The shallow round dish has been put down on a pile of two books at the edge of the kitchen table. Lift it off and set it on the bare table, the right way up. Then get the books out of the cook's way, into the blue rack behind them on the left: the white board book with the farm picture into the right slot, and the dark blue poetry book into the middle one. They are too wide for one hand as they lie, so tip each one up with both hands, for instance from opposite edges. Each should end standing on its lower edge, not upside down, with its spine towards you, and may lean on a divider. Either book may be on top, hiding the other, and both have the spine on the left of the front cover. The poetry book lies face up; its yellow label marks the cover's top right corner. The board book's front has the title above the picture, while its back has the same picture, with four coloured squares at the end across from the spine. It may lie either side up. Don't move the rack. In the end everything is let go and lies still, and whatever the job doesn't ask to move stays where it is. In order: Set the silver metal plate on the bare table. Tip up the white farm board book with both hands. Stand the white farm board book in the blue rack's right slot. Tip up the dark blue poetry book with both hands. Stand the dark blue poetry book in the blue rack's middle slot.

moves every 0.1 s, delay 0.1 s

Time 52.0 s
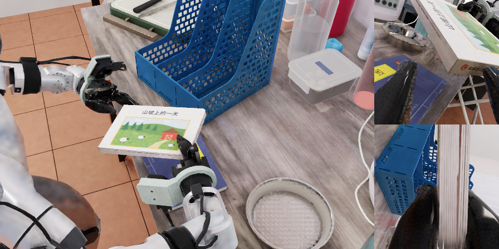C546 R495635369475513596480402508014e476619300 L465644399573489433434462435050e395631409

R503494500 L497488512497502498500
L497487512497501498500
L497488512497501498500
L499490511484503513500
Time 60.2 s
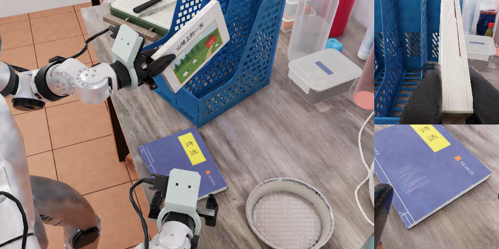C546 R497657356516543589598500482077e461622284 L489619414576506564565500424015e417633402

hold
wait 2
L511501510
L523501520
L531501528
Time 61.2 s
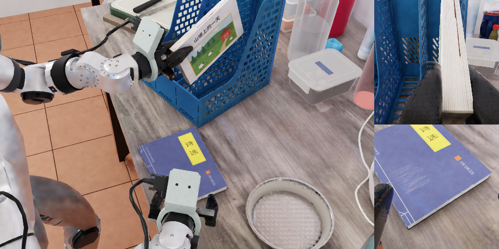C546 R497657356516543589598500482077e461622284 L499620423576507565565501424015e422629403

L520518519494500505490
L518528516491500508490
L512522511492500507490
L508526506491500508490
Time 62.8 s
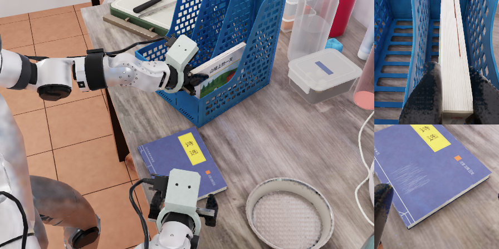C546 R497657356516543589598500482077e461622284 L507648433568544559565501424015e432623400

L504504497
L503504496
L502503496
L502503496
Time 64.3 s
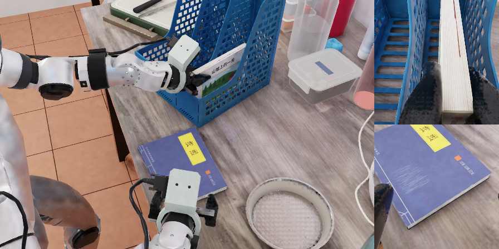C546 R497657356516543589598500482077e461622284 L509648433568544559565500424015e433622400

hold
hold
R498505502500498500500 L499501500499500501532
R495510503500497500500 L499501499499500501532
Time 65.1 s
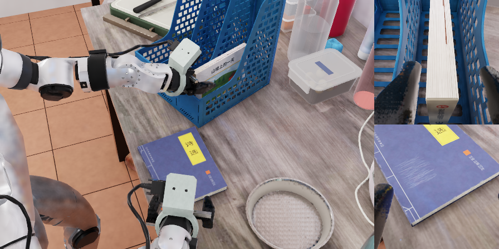C546 R495661356513543589599499486077e460624286 L508650431568546557564499423045e432623400

R496509503 L481480485
R496508503500498500500 L482479481
R495509503500497500500 L479481480500500498500
R495509504 L478493480497505492500
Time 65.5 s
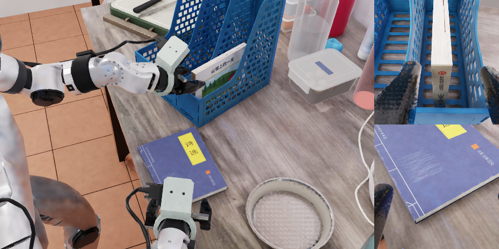C546 R494664357511543590599499488077e460626287 L502645425568545557564500423045e426628401

R495509504 L481503482494509486500
R496509504 L485511484490511484500
R496508504 L489510482488512485500
R498508504 L490509485486511487500
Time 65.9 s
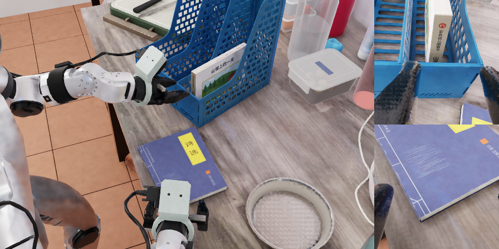C546 R493667358510543590599499490077e459628288 L494648419578542546556485419045e414635400

R499507503500500501500 L489510486484511489500
R499505503 L489510488482510490500
R499502502 L488509490481509491500
R498501502 L489509491480508493500
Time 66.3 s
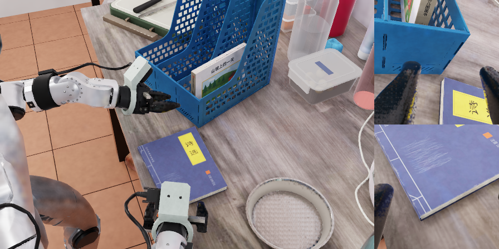C546 R492669358510544589599499489077e459629289 L490653413588539528542463417045e405638399

R498501502 L489508491479507494500
R498501502 L489509492478506496500
L488511493477505497500
L489511494477505498500
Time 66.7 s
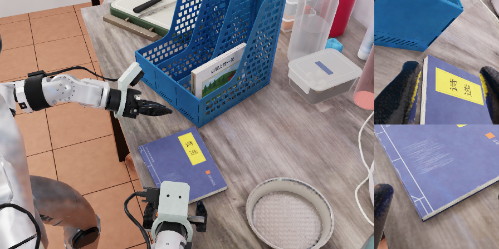C546 R492669359509543590599500490077e459629289 L487656409592538510532441426045e400638399

L489510494477504499500
L492507497484502500500
L492506497485501501500
L492506498485501502500
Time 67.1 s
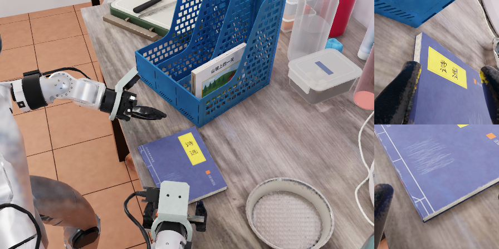C546 R492669359509543590600500490077e459629289 L484659407593537497528426439045e398638399

L492507498485501502500
L493507498483501503500
L494507497481501503500
L495505498485501503500
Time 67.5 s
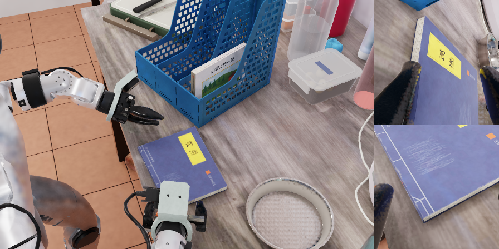C546 R492669359509543590600500490077e459629289 L482661405592539489529417452045e398638399

L495504499484501503500
L496504499481501505500
L496503500485500504500
L497502500492500502500
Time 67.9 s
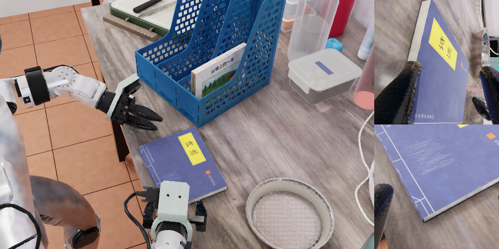C546 R492669359509543590600500490077e459629289 L482663404590540480532411468045e399637401

L497500502497499500500
L497500502
L498499502
L498499502
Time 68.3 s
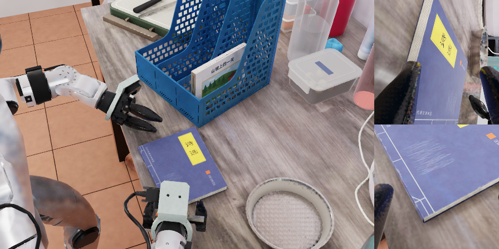C546 R492669359509543590600500490077e459629289 L481663404589540479533410471045e400637401

L498499501
hold
hold
hold
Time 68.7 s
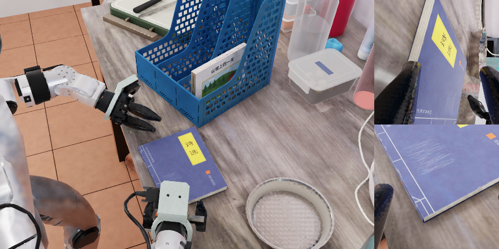C546 R492669359509543590600500490077e459629289 L481663404589540479533410473045e399637401

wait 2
R500509500 L500510499
R500518500 L499520498
R499517502 L499521497
R498511503 L501514493
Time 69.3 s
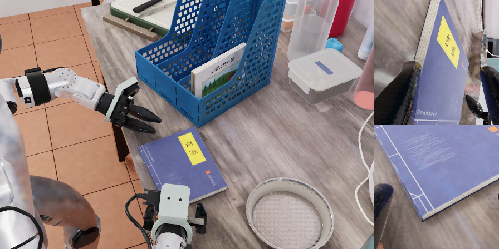C546 R492672359510543590599500489077e459631290 L481666405590539479533409473045e400638400

R495504508 L505506488
R493501513 L507504483
R491500516 L508503480
R490499518 L509501479
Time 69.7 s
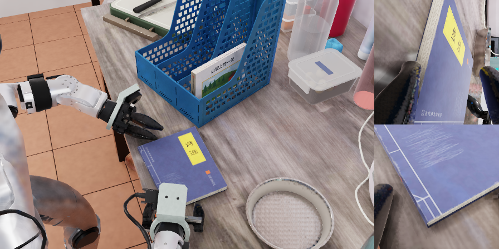C546 R491674362510544589599500489077e459633292 L482668401590539479533409473045e400639398

R491499514 L506500483
R489498511502497501500 L504499484500504500500
R488493508505494499500 L503494482499506501500
R488488507508493497500 L503488482500507503500
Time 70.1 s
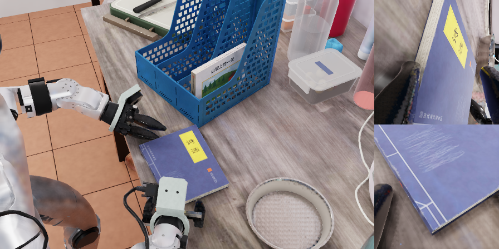C546 R492675364514545588599498486078e459633293 L483668402590541485536411472046e401639397

R488483506511491495500 L504482482500508503500
R490480506513491493500 L505478482500509502500
R491477507513491492500 L506476482500509500500
R491478507513492492500 L506477482500509500500
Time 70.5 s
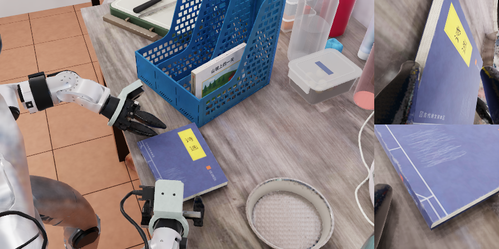C546 R491672364512538592599492490078e458634293 L483665402586549484542415468046e401639398

R490483509510499495500 L505482482499508499500
R491488511508507496500 L504487482499507497500e507503492
R491491513507512498500 L503491483499506496500e506505490
R492491515506513498500 L503493484499506496500
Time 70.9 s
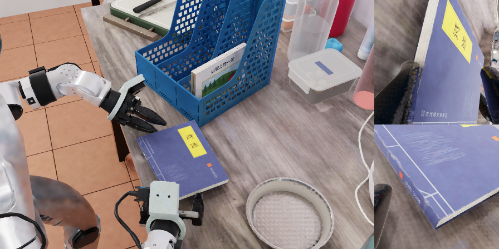C546 R492670364521531593598487482078e455635292 L483662401584551482543417465047e403638399

R491491515506514498500 L503495484500506496500
R492492514505515498500 L503495483499506496500
R491494514505515498500 L503495484499506496500
R491494514505514498500 L503495484499506496500
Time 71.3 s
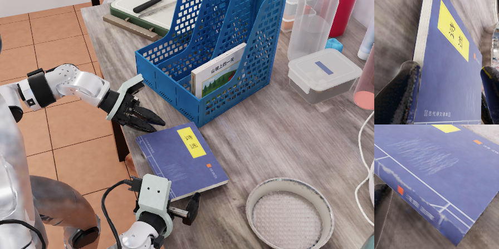C546 R492669366542527586591486460078e450638292 L482661400585550482542417463047e403639397

R491495513504514499500 L502496484499506496500
R490495513504514499500 L502496484500505497500
R490495513504514499500 L502496485500505497500
R491495513504514498500 L501497486500505497500
